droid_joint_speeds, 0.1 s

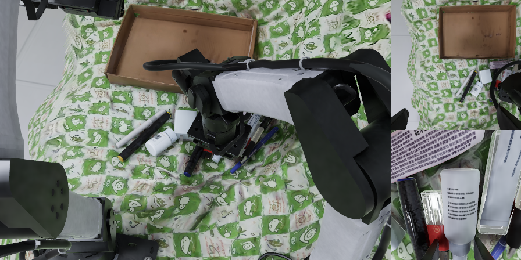R joints 44 104 60 -43 7 60, 239 19 27, 13 -4 -99, -27 -96 1, 34. L joints 13 77 100 -87 7 11, 268 230 328, 46 -1 -89, 0 -100 2, 92. Camera -118 -2 713, 49 10 -87, 20 -98 0

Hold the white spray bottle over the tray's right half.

[0.02, 0.00, 0.01, -0.02, 0.01, 0.02, 0.64, 0.00, 0.00, 0.00, 0.00, 0.00, 0.00, 0.00]
